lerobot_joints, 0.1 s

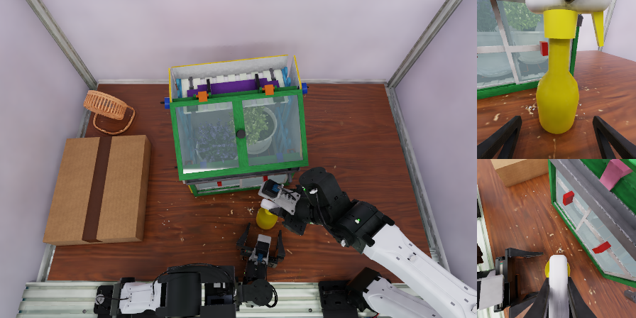R joints 37 63 47 -36 -18 -21, 204 -81 162, 28 60 -75, 91 -42 1, 18. L joints -88 131 40 79 -73 -11, 169 -60 44, 96 -26 -7, -26 -97 0, 87. Camera 9 11 875, 42 0 -91, -2 -100 -1
{"right_j1.pos": 37.0, "right_j2.pos": 62.9, "right_j3.pos": 47.5, "right_j4.pos": -35.8, "right_j5.pos": -17.8, "right_j6.pos": -21.2, "right_grip.pos": 20, "left_j1.pos": -87.9, "left_j2.pos": 131.1, "left_j3.pos": 40.2, "left_j4.pos": 79.4, "left_j5.pos": -73.2, "left_j6.pos": -10.9, "left_grip.pos": 94}

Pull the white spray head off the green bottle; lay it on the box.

{"right_j1.pos": 37.0, "right_j2.pos": 62.9, "right_j3.pos": 47.5, "right_j4.pos": -35.8, "right_j5.pos": -17.8, "right_j6.pos": -21.2, "right_grip.pos": 0, "left_j1.pos": -85.3, "left_j2.pos": 132.6, "left_j3.pos": 41.3, "left_j4.pos": 83.4, "left_j5.pos": -69.0, "left_j6.pos": -7.5, "left_grip.pos": 95}
